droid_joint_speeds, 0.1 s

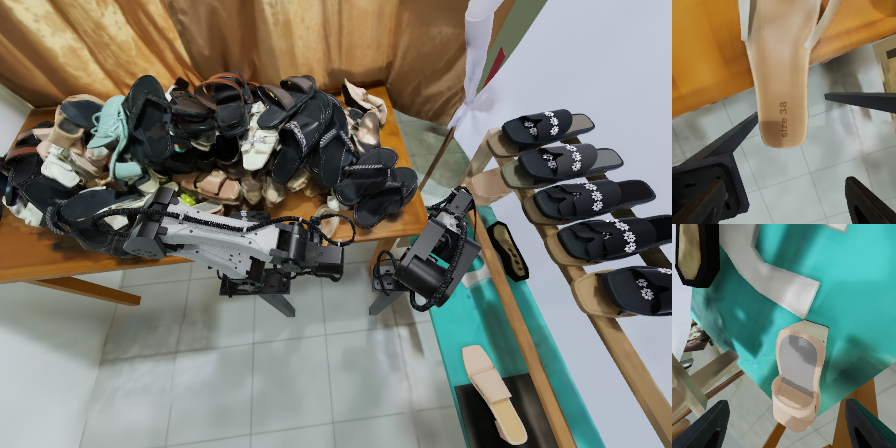R joints -38 61 15 -18 12 104, 143 -389 134, 20 -44 -88, -52 71 -47, 81. L joints -95 65 43 -65 -17 -81, 34 57 220, 30 -7 -95, -24 -97 0, 83. Camera -198 -2 917, 45 -2 -89, -2 -100 1

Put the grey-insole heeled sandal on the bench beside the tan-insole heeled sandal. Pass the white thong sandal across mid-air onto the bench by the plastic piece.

[-0.29, 0.63, -0.20, 0.91, -0.29, -0.16, 0.15, 0.09, 0.07, -0.22, 0.56, -0.03, 0.03, 0.12]
